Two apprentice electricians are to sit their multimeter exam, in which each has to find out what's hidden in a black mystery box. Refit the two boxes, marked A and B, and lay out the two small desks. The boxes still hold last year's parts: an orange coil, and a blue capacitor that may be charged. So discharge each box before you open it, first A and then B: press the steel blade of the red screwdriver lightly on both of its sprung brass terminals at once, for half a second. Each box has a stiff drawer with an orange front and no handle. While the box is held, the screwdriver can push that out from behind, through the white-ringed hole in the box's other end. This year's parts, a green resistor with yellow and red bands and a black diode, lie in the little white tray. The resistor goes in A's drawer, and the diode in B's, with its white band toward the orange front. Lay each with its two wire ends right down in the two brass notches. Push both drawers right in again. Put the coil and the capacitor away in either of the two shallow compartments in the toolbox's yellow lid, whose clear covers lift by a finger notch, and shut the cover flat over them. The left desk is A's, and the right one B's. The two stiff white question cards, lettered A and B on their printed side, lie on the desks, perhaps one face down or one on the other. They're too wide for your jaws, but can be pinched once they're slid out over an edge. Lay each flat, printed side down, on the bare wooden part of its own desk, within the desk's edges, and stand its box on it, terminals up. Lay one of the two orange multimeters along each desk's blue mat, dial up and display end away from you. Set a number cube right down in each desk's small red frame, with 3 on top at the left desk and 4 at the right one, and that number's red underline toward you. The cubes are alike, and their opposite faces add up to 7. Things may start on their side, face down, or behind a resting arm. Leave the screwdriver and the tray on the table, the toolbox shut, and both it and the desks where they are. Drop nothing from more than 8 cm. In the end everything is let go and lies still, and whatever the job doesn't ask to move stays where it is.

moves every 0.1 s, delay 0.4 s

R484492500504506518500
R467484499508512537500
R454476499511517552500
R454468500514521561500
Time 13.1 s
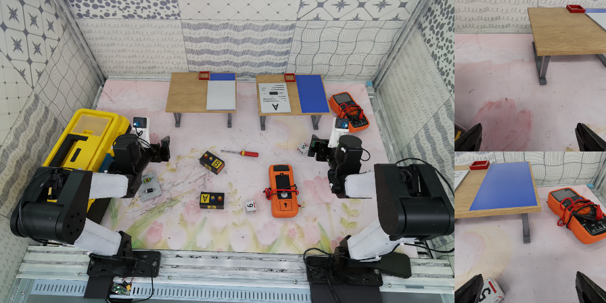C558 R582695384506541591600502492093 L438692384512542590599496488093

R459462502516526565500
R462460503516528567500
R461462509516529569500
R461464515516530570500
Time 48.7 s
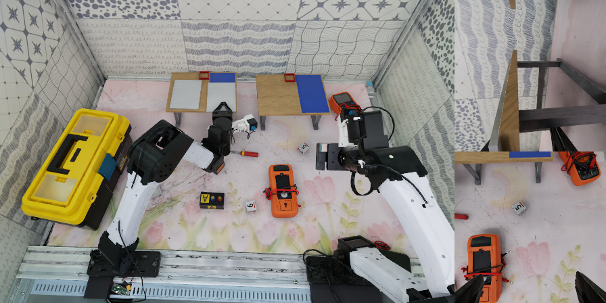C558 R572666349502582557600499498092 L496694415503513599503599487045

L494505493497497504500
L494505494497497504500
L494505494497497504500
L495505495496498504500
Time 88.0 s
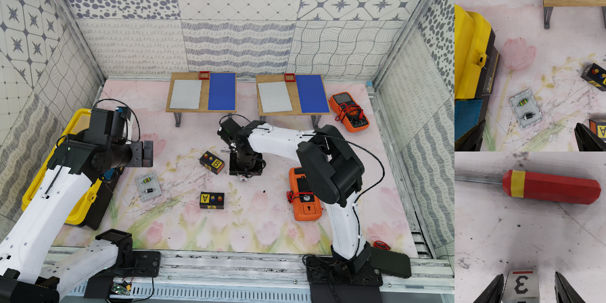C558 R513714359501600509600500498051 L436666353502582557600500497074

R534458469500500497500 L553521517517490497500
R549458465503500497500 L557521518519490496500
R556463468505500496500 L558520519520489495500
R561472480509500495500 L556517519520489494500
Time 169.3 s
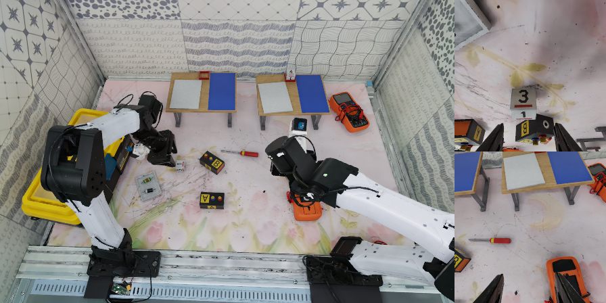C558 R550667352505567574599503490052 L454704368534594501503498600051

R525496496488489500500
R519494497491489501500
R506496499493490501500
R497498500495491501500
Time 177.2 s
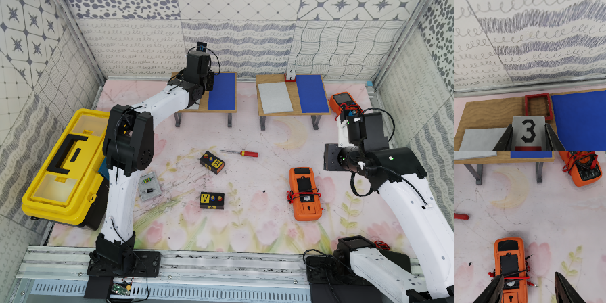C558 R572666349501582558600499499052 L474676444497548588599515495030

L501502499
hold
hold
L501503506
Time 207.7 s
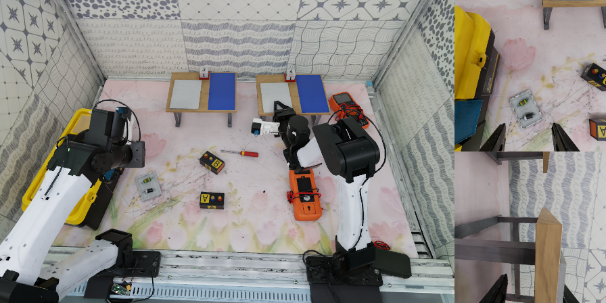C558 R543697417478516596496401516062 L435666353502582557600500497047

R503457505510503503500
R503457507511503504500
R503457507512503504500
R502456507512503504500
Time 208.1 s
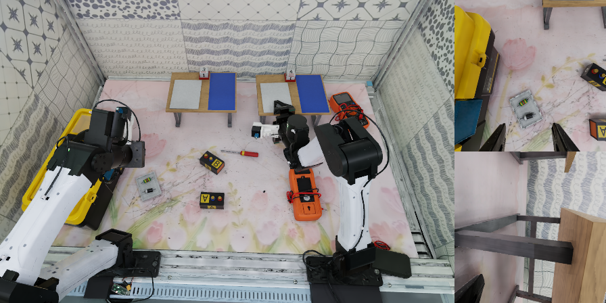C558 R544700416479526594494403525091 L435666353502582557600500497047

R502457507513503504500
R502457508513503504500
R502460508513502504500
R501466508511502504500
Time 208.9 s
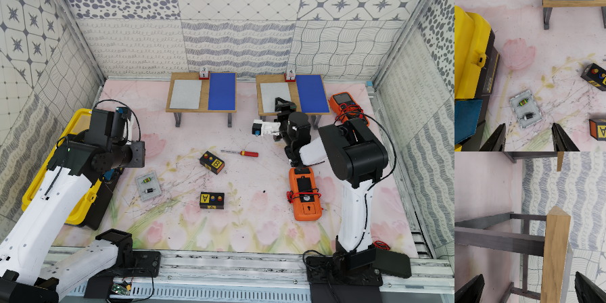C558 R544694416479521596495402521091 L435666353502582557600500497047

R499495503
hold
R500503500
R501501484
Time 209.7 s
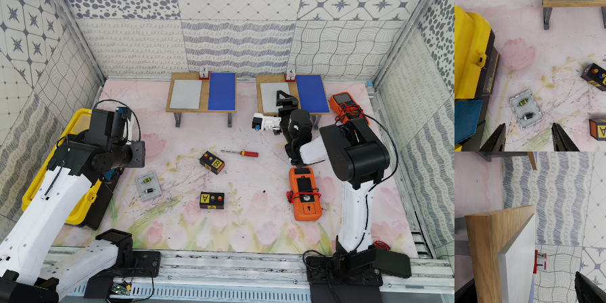C558 R544688417480514597497401514091 L435666353502582557600500497047

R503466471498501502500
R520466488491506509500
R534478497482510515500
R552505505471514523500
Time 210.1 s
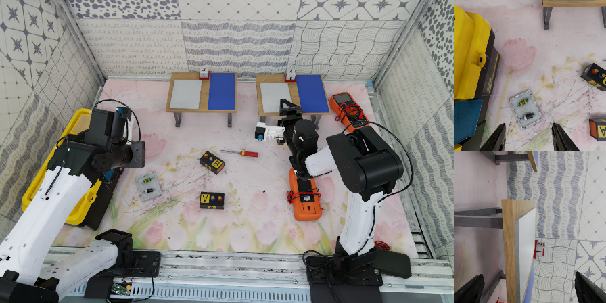C558 R545682402480514597497401513091 L435666353502582557600500497047

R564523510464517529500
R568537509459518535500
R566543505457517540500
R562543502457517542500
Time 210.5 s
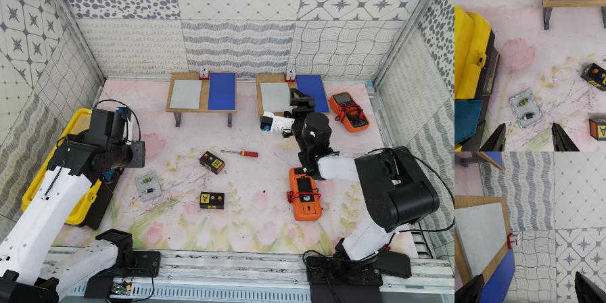C558 R554666402487513598513402515091 L435666353502582557600500497047

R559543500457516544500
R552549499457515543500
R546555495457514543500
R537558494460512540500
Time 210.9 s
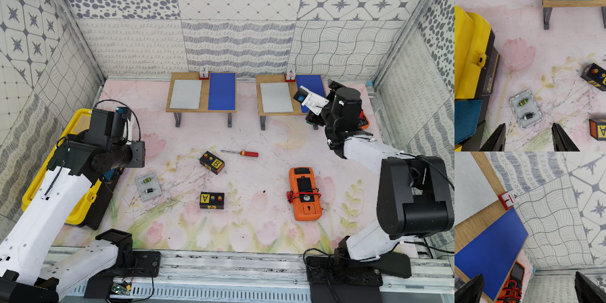C558 R584666408501540592556424532091 L435666353502582557600500497047

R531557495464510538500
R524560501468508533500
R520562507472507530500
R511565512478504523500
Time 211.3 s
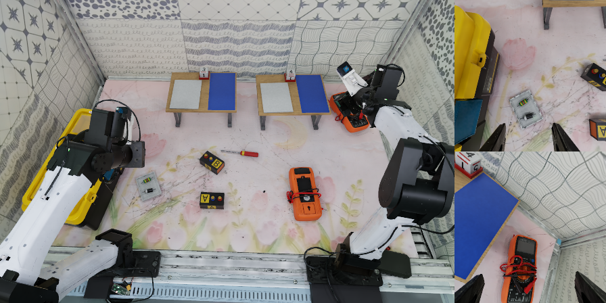C558 R605672413498563578585460535091 L435666353502582557600500497047

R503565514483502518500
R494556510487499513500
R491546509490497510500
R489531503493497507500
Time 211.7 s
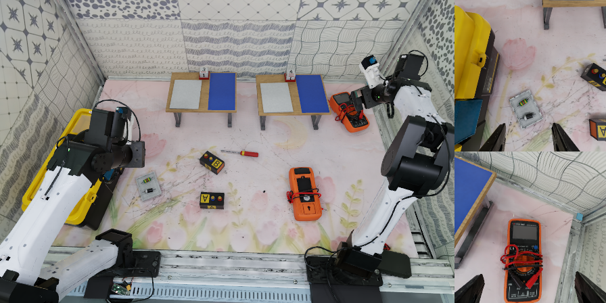C558 R616682419490574567594484531091 L435666353502582557600500497047

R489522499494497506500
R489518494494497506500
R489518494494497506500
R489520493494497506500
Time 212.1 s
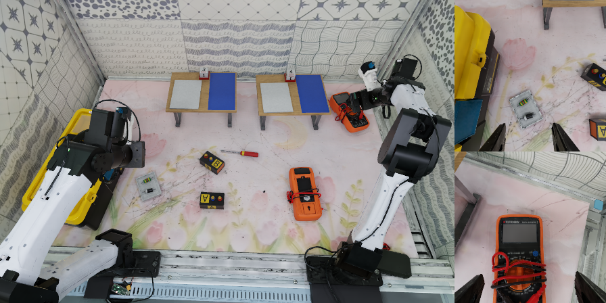C558 R618694425487577563595492530091 L435666353502582557600500497047

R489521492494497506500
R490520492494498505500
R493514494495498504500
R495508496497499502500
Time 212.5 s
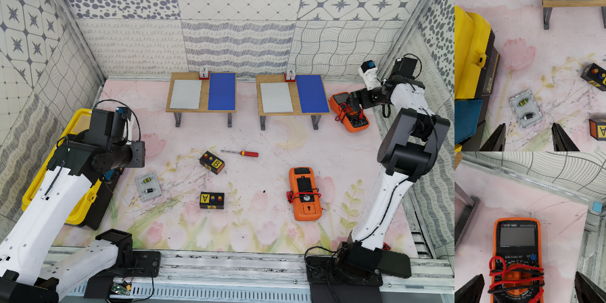C558 R618693425486576563595493530091 L435666353502582557600500497047

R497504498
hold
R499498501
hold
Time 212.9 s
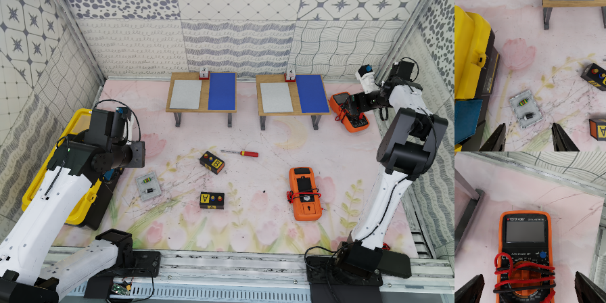C558 R616698423481579558595499532091 L435666353502582557600500497047

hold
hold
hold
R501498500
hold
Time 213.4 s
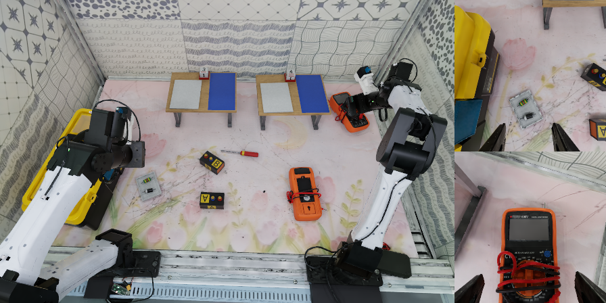C558 R615699423481579558595499532091 L435666353502582557600500497047

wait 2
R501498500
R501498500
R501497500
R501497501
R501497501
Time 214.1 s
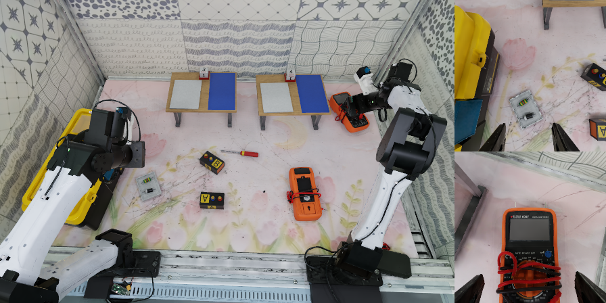C558 R615699423481579558595499532091 L435666353502582557600500497047

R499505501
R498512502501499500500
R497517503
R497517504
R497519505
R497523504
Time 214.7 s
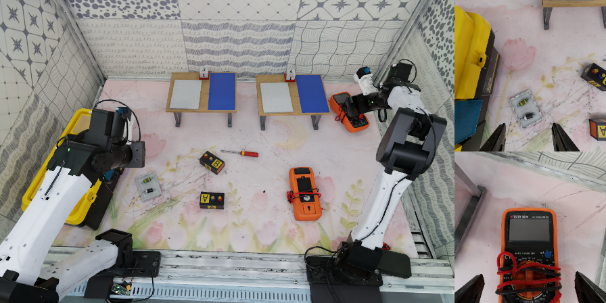C558 R615700423481579558595499532091 L435666353502582557600500497047

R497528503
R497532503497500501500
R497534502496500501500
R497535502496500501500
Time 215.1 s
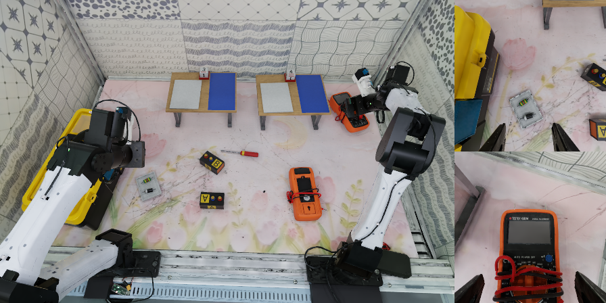C558 R615701425481577561594497533091 L435666353502582557600500497047

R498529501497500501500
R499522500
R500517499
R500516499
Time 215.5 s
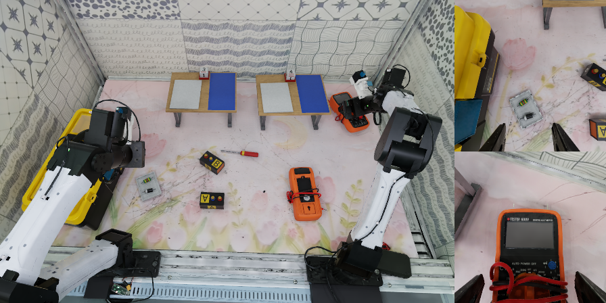C558 R614706426481578560594497534091 L435666353502582557600500497047

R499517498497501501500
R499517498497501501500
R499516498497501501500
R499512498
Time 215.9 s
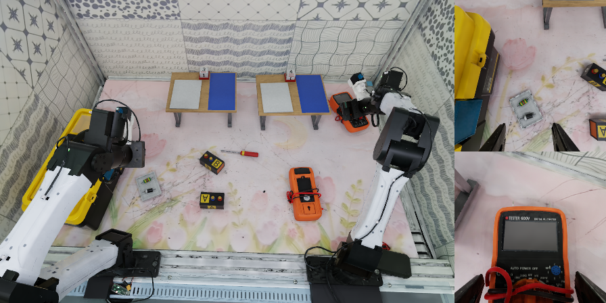C558 R614708426481577560594497534091 L435666353502582557600500497047

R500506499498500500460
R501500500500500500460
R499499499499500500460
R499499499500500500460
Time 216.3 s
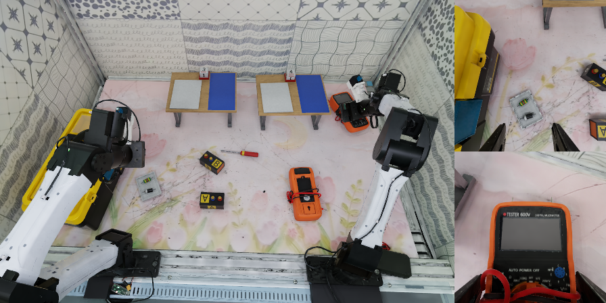C558 R614712426481579559594498533084 L435666353502582557600500497047

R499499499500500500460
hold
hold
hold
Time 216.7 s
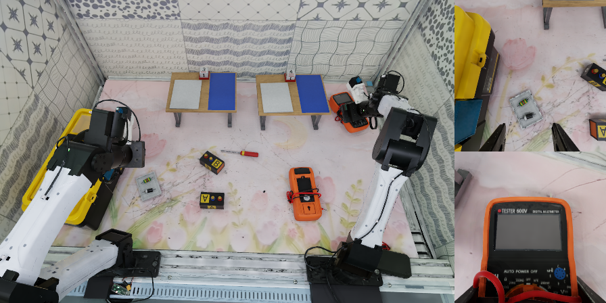C558 R614712426481579559594498533077 L435666353502582557600500497047

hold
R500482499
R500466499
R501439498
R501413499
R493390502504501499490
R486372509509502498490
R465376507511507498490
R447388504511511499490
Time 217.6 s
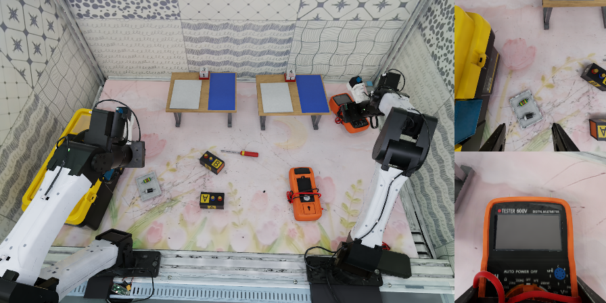C558 R613710422479583552595504532077 L435666353502582557600500497047

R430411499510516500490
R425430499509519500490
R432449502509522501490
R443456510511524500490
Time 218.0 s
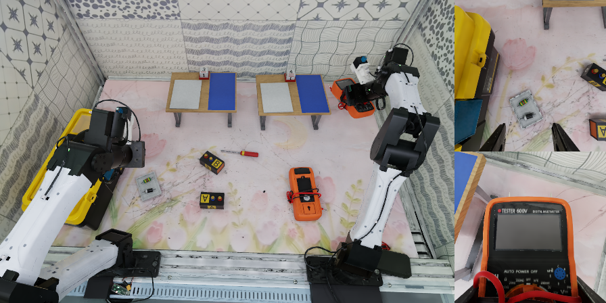C558 R605685424483583553596502528077 L435666353502582557600500497047

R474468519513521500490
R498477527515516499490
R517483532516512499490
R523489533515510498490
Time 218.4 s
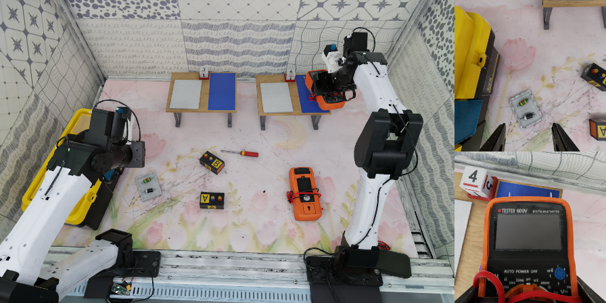C558 R575679422489586550599503517077 L435666353502582557600500497047

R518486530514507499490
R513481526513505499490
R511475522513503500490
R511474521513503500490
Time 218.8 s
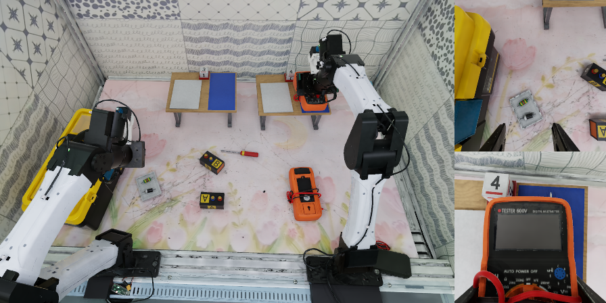C558 R571681424495585552600502507077 L435666353502582557600500497047

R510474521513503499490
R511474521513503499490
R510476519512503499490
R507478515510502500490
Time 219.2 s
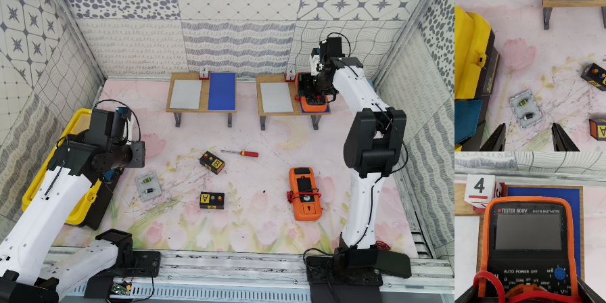C558 R571683425496585552600502506077 L435666353502582557600500497047

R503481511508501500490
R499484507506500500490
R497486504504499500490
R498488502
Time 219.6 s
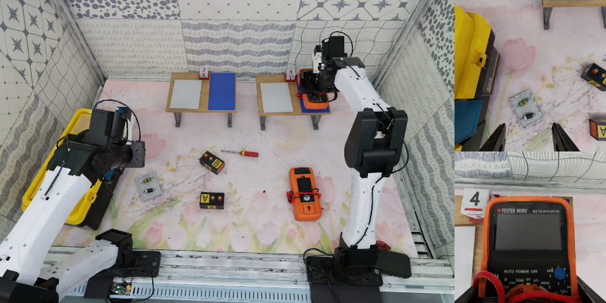C558 R574681429498581558600500503077 L435666353502582557600500497047

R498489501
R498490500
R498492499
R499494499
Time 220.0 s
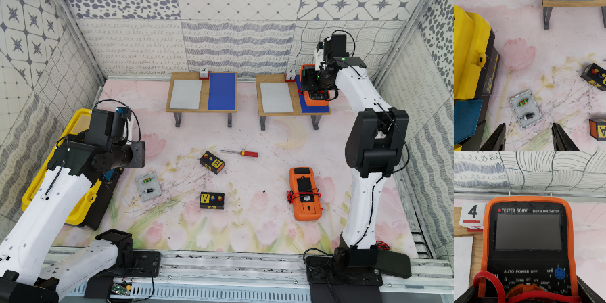C558 R575680430498580560600500503077 L435666353502582557600500497047

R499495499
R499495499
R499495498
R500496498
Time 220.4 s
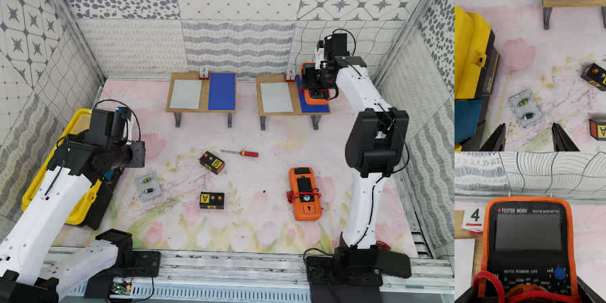C558 R575679431498579561600500503077 L435666353502582557600500497047

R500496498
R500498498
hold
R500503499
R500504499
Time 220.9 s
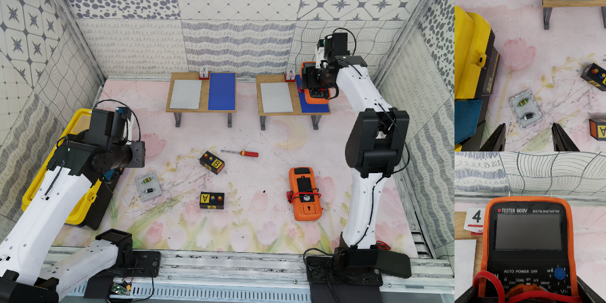C558 R575677431498578562600500503077 L435666353502582557600500497047

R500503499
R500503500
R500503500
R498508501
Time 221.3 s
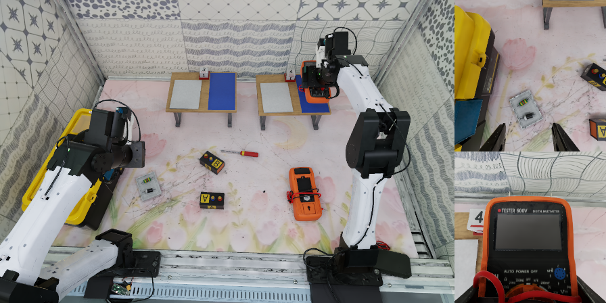C558 R575677431498579562600500503077 L435666353502582557600500497047

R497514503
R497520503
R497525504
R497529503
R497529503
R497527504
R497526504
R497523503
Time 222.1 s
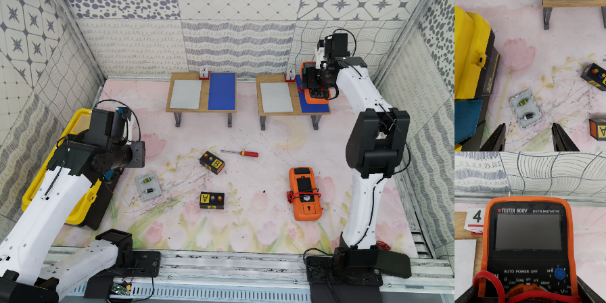C558 R575680431498579562600500503077 L435666353502582557600500497047

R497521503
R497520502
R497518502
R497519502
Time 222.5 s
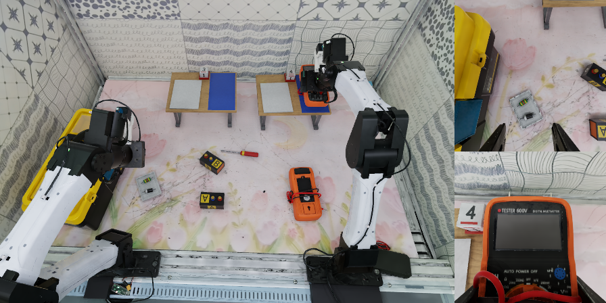C558 R575682431498578563600500503077 L435666353502582557600500497047

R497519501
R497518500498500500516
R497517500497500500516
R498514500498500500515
